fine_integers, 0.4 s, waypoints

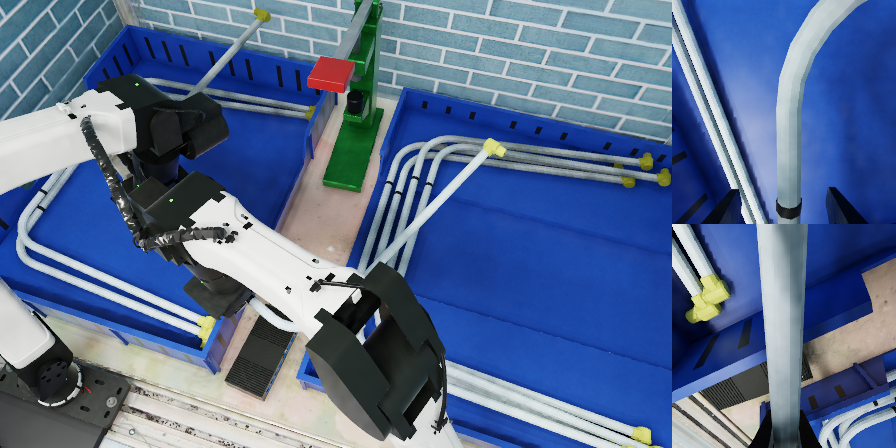R 179 60 125, 12 -7 -99, 90 -40 14, 13. L 260 245 134, -3 33 -94, 90 -39 -17, 51. Camera -63 -160 800, 50 17 -85, 29 -96 -1
17919,5989,12530,25282,16369,966,1252,26006,24548,13444,-23859,-15221,-2210,5129

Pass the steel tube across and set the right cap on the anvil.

17758,5895,12332,25248,16376,885,0,26323,25011,13227,-23798,-15029,-2584,0
